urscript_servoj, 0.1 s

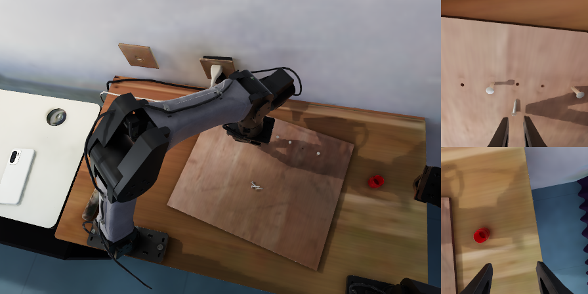R joints -5 64 48 -54 3 5, 236 -330 125, 32 -6 -95, -17 -99 0, 51. L joints -40 120 89 -57 1 -35, 310 54 38, 2 -2 -100, -9 -100 2, 18. Camera 46 12 738, 31 16 -94, 21 -97 -10
servoj([-0.0788, 1.1205, 0.8357, -0.9463, 0.0483, 0.0888]) # right
rq_move(112) # right
servoj([-0.6936, 2.0910, 1.5577, -0.9903, 0.0151, -0.6089]) # left
rq_move(205) # left

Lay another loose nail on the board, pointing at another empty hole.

rq_move(110) # right
servoj([-0.7206, 1.9910, 1.5008, -0.9824, 0.0137, -0.5283]) # left
rq_move(204) # left
